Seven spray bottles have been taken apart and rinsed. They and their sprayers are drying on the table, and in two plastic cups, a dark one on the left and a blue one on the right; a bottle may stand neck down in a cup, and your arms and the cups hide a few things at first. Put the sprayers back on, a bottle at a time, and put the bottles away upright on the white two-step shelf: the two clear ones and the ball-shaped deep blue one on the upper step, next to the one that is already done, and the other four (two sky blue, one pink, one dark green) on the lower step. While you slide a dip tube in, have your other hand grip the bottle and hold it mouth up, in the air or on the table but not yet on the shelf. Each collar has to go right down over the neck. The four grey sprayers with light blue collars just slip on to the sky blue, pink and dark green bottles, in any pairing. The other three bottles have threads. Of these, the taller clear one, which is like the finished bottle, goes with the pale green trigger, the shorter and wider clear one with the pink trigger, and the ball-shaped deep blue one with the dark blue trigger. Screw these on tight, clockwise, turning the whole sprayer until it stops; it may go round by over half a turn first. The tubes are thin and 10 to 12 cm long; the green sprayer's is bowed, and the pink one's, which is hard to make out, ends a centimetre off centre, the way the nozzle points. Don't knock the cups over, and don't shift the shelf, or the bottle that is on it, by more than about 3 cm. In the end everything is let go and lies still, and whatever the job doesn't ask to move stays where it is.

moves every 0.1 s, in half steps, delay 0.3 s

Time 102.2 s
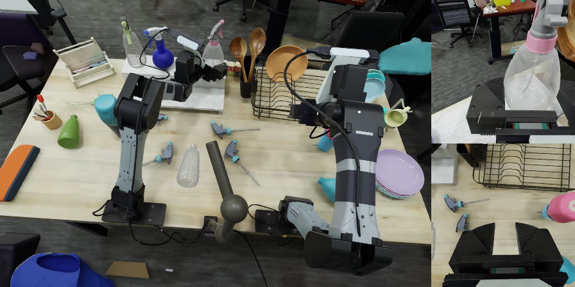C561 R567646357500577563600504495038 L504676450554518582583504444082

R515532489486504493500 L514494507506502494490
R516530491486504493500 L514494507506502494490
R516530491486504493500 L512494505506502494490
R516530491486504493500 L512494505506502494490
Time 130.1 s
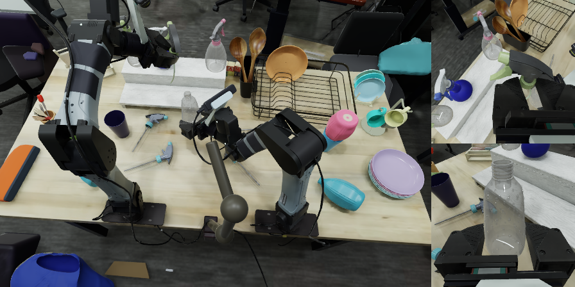C561 R478688387431527567571507570070 L476626398573551546550507414028

R507476516515500511490 L529416456525516484490
R501472510515498511490 L524410459529516486490
R496468508515498511490 L524406459529516486490
R496468506513498509490 L524406459529516486490
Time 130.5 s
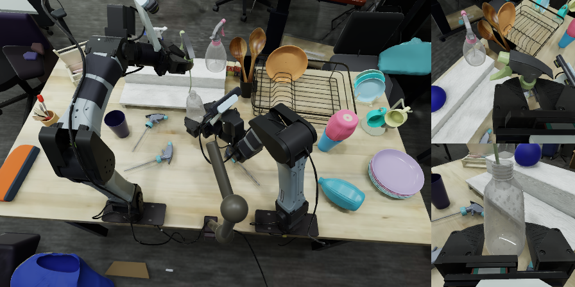C561 R482689391431520570571501570070 L484630395578547542551492414028

R496470506513498509490 L524406459529516486490
R496470506513498509490 L524406459529516486490
R496472506511498509490 L524412463527514486490
R498476504510498507490 L520428469523512489490
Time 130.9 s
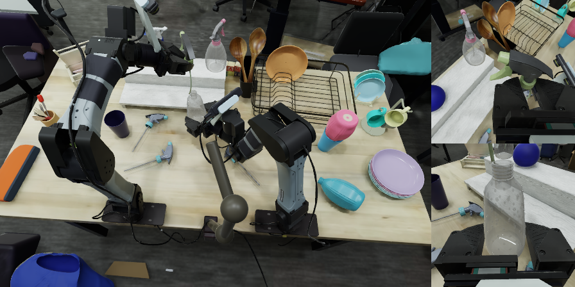C561 R482689391431519570571501570070 L484630395578546542551492414028

R498478504508498506490 L513454483514508493490
R498482502506500504490 L504482496506504496490
R498490502 L500502504
L498512506
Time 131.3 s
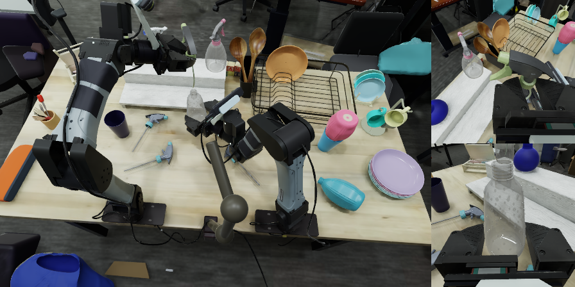C561 R482687392430515570571500571070 L487619390583537542546500411028

L496514506494498502490
L496516506494498502490
L496516506494498502490
L496514504
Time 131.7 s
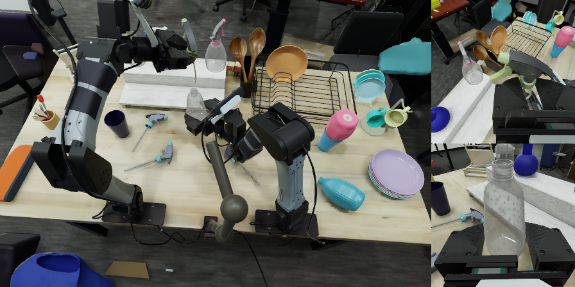C561 R482686392430512570571500571070 L487616389584534542544502410027

L498512502
L498508500
L498506500
L498504502
hold
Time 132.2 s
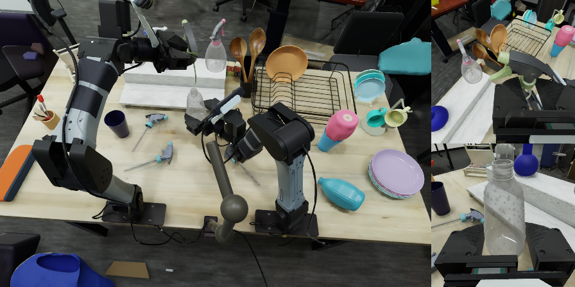C561 R482686392430512570571500571070 L487618390584535541544501410027

hold
hold
hold
hold
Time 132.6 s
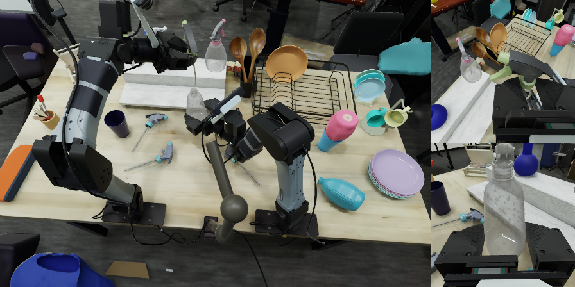C561 R482686392430512570571500571070 L487618389584536541544500410027

hold
hold
L498504500
L496510502498500498490
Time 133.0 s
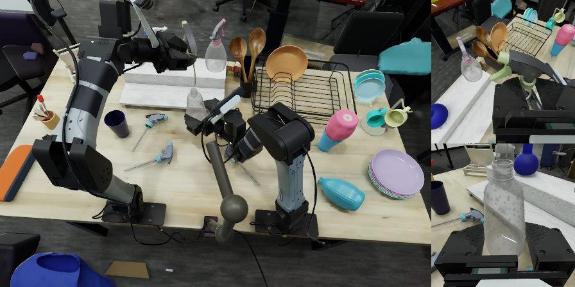C561 R482686392430513570571500571069 L487618390583536542544500410027

L494518502496500498490
L494524500492502496490
L494520500494502496490
L496512500
L500508498
L502506496
L502506496
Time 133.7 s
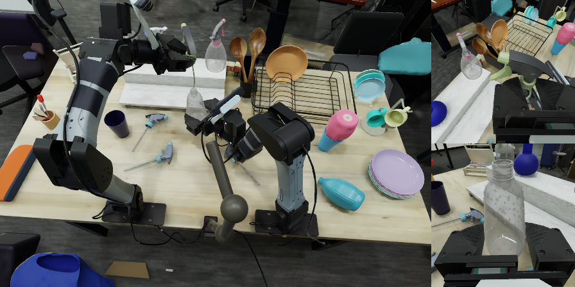C561 R482686392430513570571500571069 L486621390583537541545498411027

L502506496
hold
hold
L500494500
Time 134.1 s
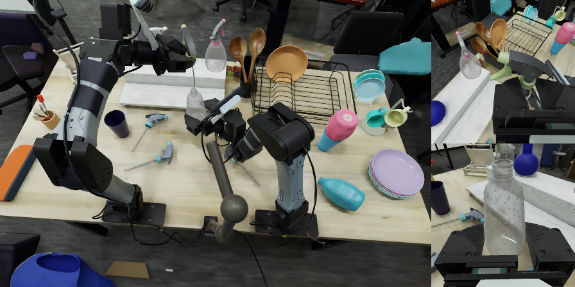C561 R482686392430513570571500571069 L486622390583538541545497411027

L500496500
hold
hold
hold
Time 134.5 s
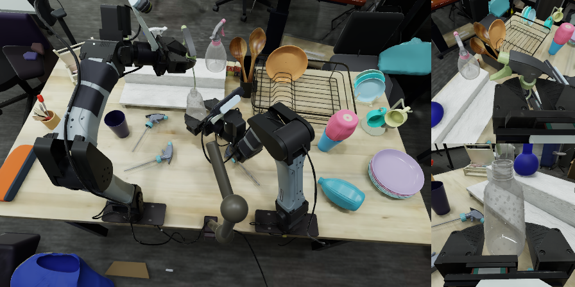C561 R482686392430513570571500571069 L486622390584537540544497410027

hold
L498502502
L498502504500498500490
L494506506500496498490
L494510508
L494514506498494498490
L496510504
L496514502
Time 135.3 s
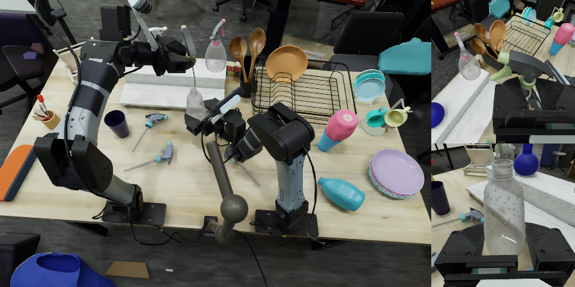C561 R482686392430513570571500571069 L486623391584536540544497410027

L496514502
L492520508
L491524515
L489536519506498500490
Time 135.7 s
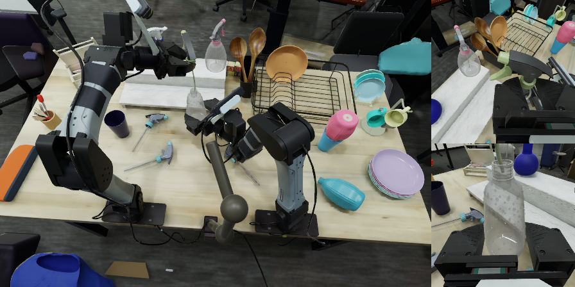C561 R482686392430513570571500571069 L486627392584537540545495411027

L491548521506500500490
L497560514
L501566510
L504564500
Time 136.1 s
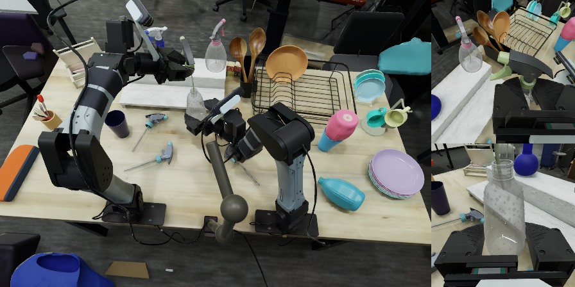C561 R482686392430513570571500571069 L484633393583537541546494411027

L508554494508500500490
L511536489510500499490
L513520483510500499490
L511498487512498499490
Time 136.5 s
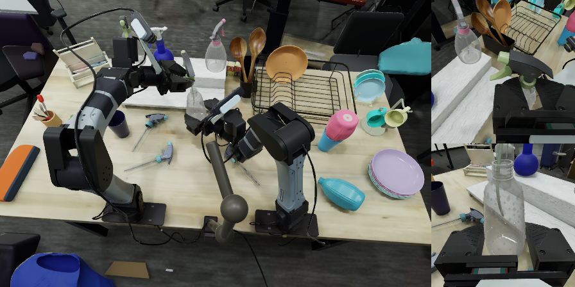C561 R482686392430513570571500571069 L484647394583538540546492412027

L511492487512498499490
L508488496510498499490
L506488500506498500490
L504488502
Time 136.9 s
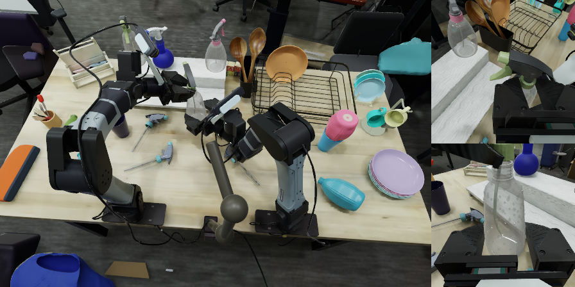C561 R482686392430513570570500571069 L484654391584537540546493411027

L504488500
L504490500
L504490498
L504492500
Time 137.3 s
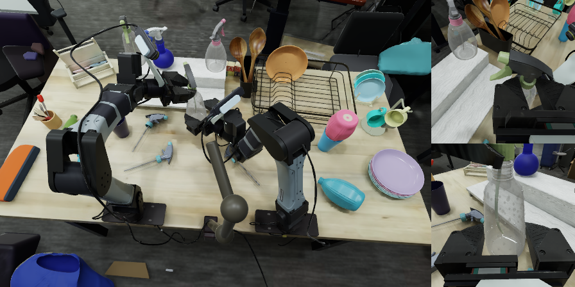C561 R482686392430513570570500571069 L485654391584535541545495411027

L502492500
L500494500
hold
hold
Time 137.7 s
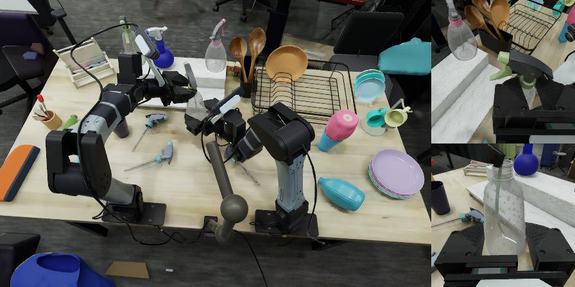C561 R482686392430513570571500571069 L485653391584535541546495411027

hold
hold
L504502498
R500498502 L506504498498500500490
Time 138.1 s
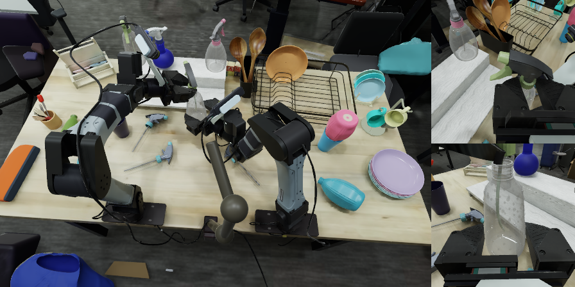C561 R482686392430513570571500571069 L485653391584535542546496411027

L506510498
L504518496
L502526496
L502530496
R511478515504514508490 L494528508496492500490
R522458529509526514490 L489526521492484500490
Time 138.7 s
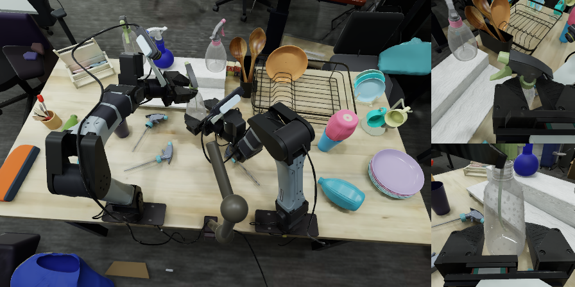C561 R482686392430513570571500571069 L486654390584536542546495412027

R524430531515534521490 L485542515486478505490
R524406529522538527490 L481562509478474507490
R500402508525518523490 L483574487473482510490
R479396489531498520490 L488584469467492510490
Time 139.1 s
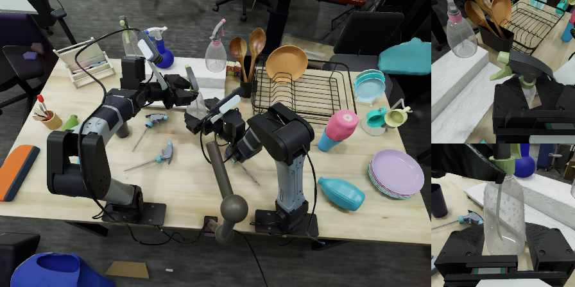C561 R482685393433512573573500568069 L486656391583535544548495413027

R471400480533478516490 L496584458466504508490
R464406472535462512490 L499586450464514508490
R464414468533450508490 L501584450464520506490
R462422460532440506490 L501582450464524504490
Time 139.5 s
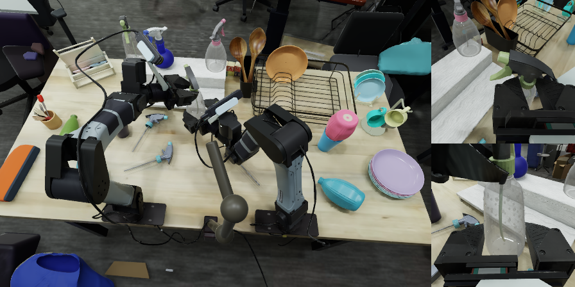C561 R482685394438512578578500562069 L486656391580535548553496415027

R464426460530436506490 L501578454464526504490
R466428462530434506490 L502574458464526502490
R468432466528432506490 L500568462466526504490
R470438466528432506490 L496566464468524504490
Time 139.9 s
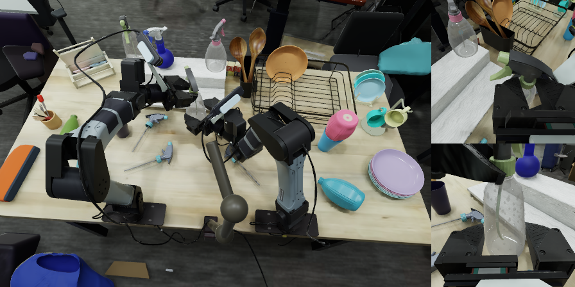C561 R482685392427513567567499574069 L486657389583536543547497412027

R474450461524430507490 L494568466468524504490
R475464457522428505490 L492572466466524506490
R479474455518426505490 L492574466466524506490
R483480453516426505490 L492572466466522508490
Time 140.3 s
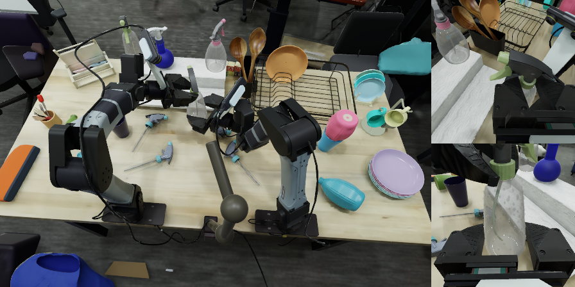C561 R482683391413512547548498588069 L487656388588535533535498406027

R487482455514428505490 L490568467468522508490
R491484454510430507490 L488566469469520510490
R494490464506444506490 L489560479472518508490
R494496474502454506490 L489554487474514508490
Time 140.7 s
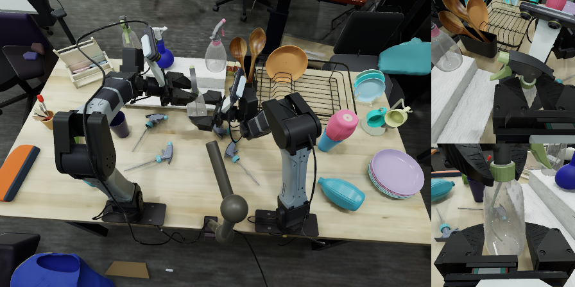C561 R481683389403511523523498597069 L487656388591535521523499403027

R495512488496472502490 L492536498482508503490
R496524500490488499490 L494514508490504499490
R496524496490492499490 L496516504488500497490
R498524492488494499490 L496518500486500497490
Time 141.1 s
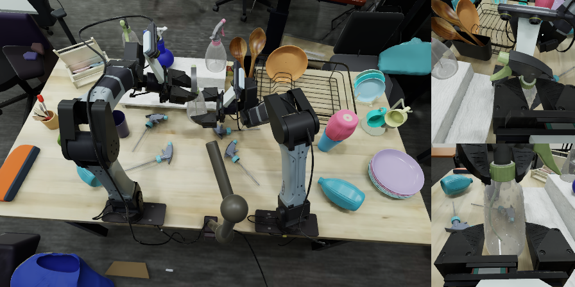C561 R481683390401510505504497600069 L487656388593535512513500401027

R497528488488494499490 L496520496484500497490
R497528488488492499490 L496522496484500497490
R497528488488492499490 L496522496484500497490
R497528488488492499490 L496522496484500497490
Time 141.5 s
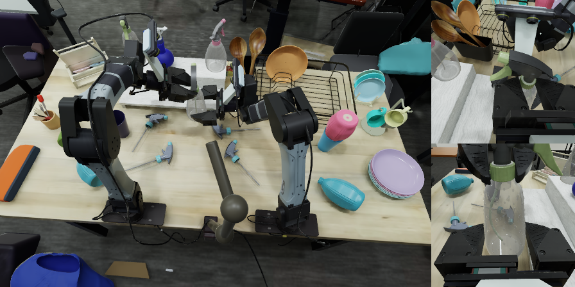C561 R481682391401510503503496600069 L487655390593535512513502401027

R499524488490494499490 L498518494484500497490
R499516488492496498490 L498510494488502499490
R500506492 L500500494494502498490
R500504496 L500498496
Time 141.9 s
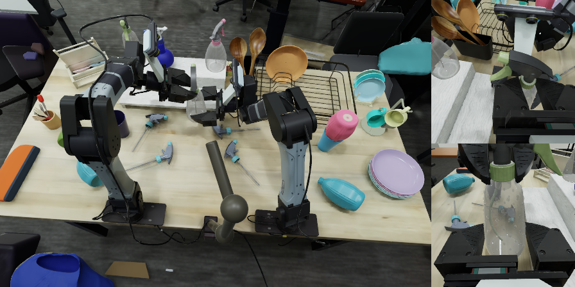C561 R480684391401511501501499600069 L487657390593535512513499401027

L500496496
L500496498
hold
hold
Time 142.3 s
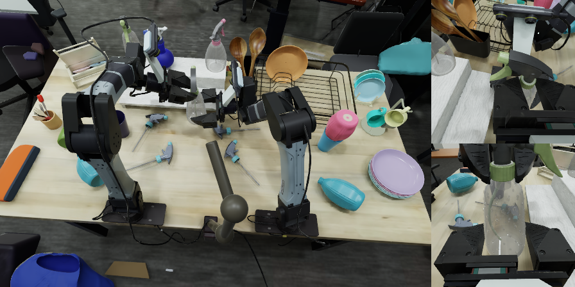C561 R480685389401511499499501600069 L487658389593535510512495401027

hold
hold
hold
hold
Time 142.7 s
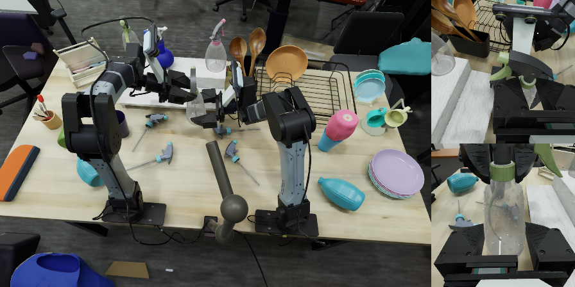C561 R480685389401511499499501600069 L487658389593535509512495401027

hold
L500498498
L500500496
L495498488498502500514
L493496480498504498507
R500504498490502499490 L473498476492502506512
R500508494478502497490 L455500479493500512500
R492500498468504494490 L432490476480484527508
R484492501459508490490 L416486477472472542505
R482474503484502495490 L405466488477446559508
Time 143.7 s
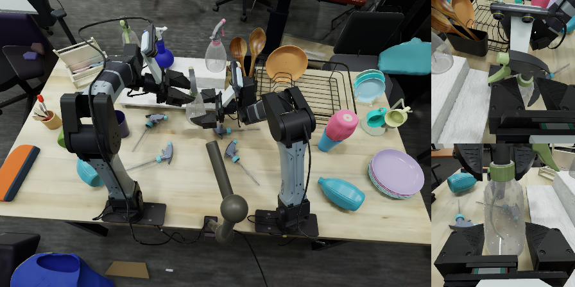C561 R480685389401511499499501600069 L484657388593536509512494401038

R478450501512496503490 L400438498488426573506
R490450499537492510490 L414412503500406570500
R504460494551488515490 L425398514510392562500
R512476497537492512490 L452404531514382537500
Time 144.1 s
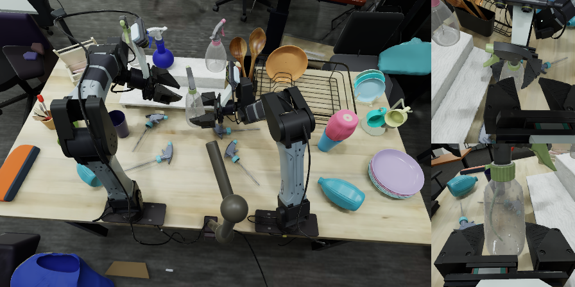C561 R479688389401515500502517598069 L473653386583553517528486405047

R516496495518496505490 L467406552521374517500
R516508491 L484416575528368492500
R511510489 L497416590535366476500
R505506488 L511442591540372464500
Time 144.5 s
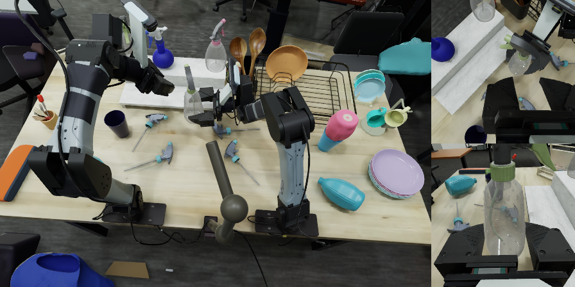C561 R478684390401511500500503600069 L468638382555570545562502421049

R503504488 L519468585540380458500
R503504488 L518504569534402464500
R503504488 L517518557530420470500
R503504488 L509536544523448485500
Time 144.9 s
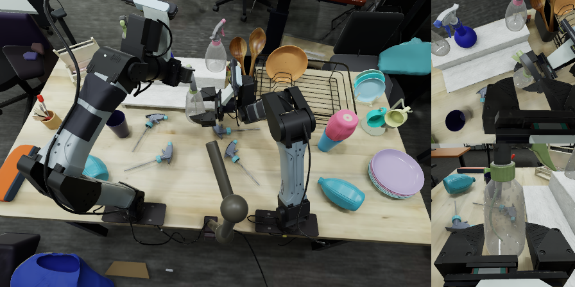C561 R479684391401511501501500600069 L477631387526565571593503464049

R503502490 L508546534518470493500
R502500494 L500538532518480497500
L498528536518484497500
L500508536522486495500
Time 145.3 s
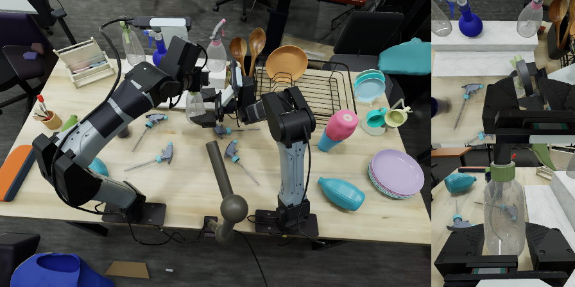C561 R480685390401511500500500600069 L483642390509562578600497491049

L500494534522488493500
L496482530522488495500
L496476528520488495500
L493474524520488495500
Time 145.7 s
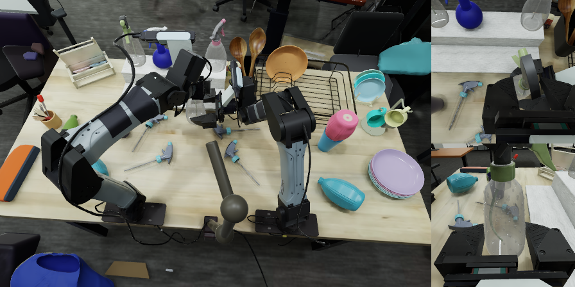C561 R480685389401511499499500600069 L484651392507564577600498493049

L491478523518488497500
L491478521518488497500
L491478521518488497500
L491478519516488497500
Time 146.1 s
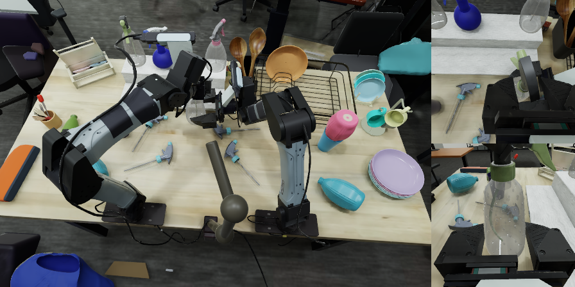C561 R480685389401511499499501600069 L484651392508562578600497493049

L493478516514490497500
L497480510510494497500
L498488506506496500500
L500496500
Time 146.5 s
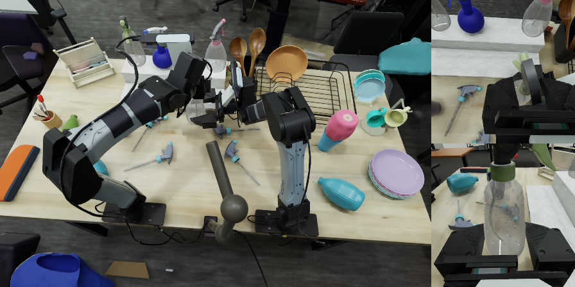C561 R480685389401511499499501600069 L483650394505559581600496496049

hold
hold
hold
hold
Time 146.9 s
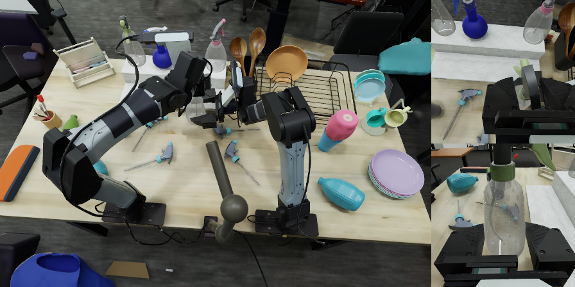C561 R480685389401511499499501600069 L483648395504555583600496498049

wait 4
L500502498498502500460
L500502498498502500460
L500502498498502500469
L498502498498500500484
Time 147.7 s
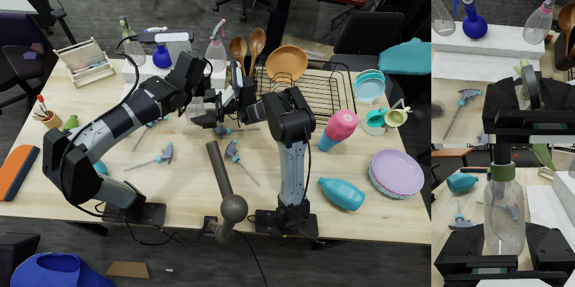C561 R480685389401511499499501600069 L483648395503555583600496498040

L498502498498500500484
L498502498498500500484
hold
hold
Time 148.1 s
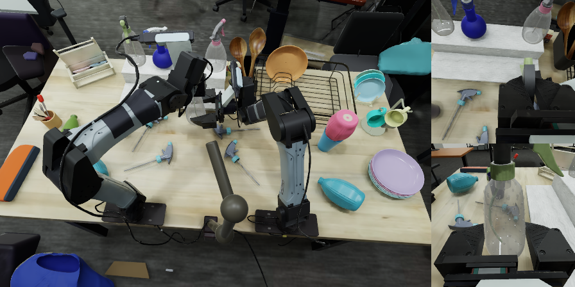C561 R480685389401511499499501600069 L483648395504556583600496498016

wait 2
R500484502506498504490 L510518491496512502490
R498468502512496505490 L519536487492522502490
R496456502516496507490 L529552478486538505490
R496446502523494511490 L534566470480550507490
R496446502521494509490 L540568466480560505490
R496446502521494509490 L544568461480570505490
R496448502521494509490 L543570455478574503490
R496446502521494509490 L541572451478576503490
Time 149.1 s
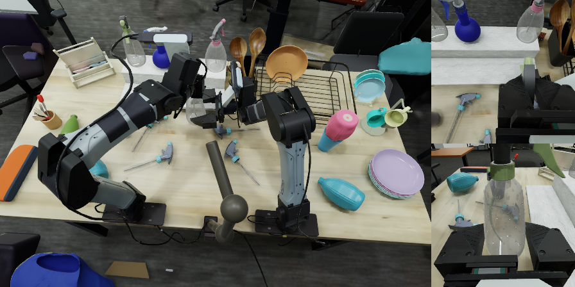C561 R480685389401511499499500600069 L484648395513554583599496487016

R496446502521494509490 L539576444476576501490
R496446502521494509490 L534580438474576502490
R496448502519494509490 L532584432470576502490
R496450502519494509490 L530586426466574502490
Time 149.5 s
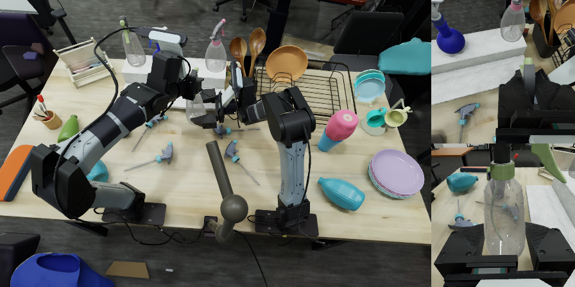C561 R480685389401511499499500600069 L485648394531553579594496465016

R496452502519494509490 L528584426468576500490
R500500500500500500490 L500500500500500500490
R500500500500500500490 L500500500500500500490
R500502494 L498508498
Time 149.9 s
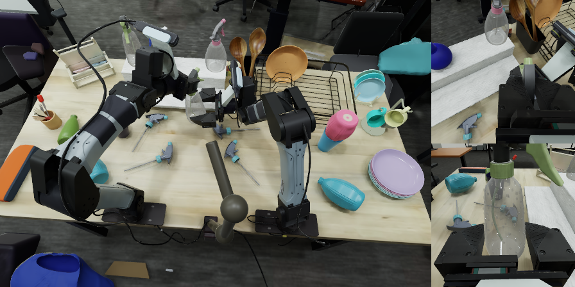C561 R480685390401510500500499600069 L485647394551550570583495444016

R500506498 L496514500
R500512496 L500520498494502500490
R500512498498504498490 L500516498
R498512498498506498490 L502514500494498502490
